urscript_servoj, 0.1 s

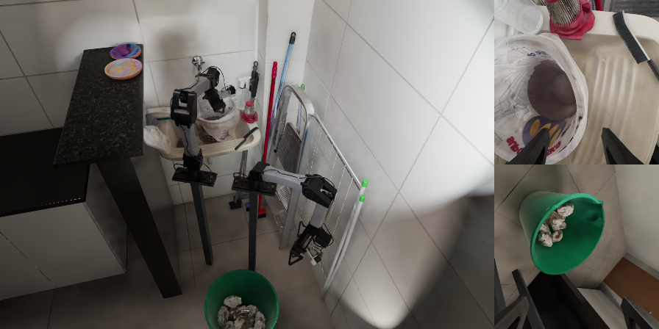R joints -110 169 77 -10 40 0, -193 -380 -280, -54 38 -75, -77 13 62, 92. L joints -4 86 75 -54 9 49, 353 104 170, 40 -17 -90, -77 -60 -23, 54. Camera -987 -316 1199, 68 14 -72, 20 -98 0
servoj([-1.9136, 2.9416, 1.3438, -0.1786, 0.6981, -0.0052]) # right
rq_move(0) # right
servoj([-0.0728, 1.5011, 1.3102, -0.9405, 0.1557, 0.8540]) # left
rq_move(106) # left

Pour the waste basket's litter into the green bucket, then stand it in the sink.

servoj([-0.0770, 1.4706, 1.3190, -0.9591, 0.1549, 0.8496]) # left
rq_move(103) # left
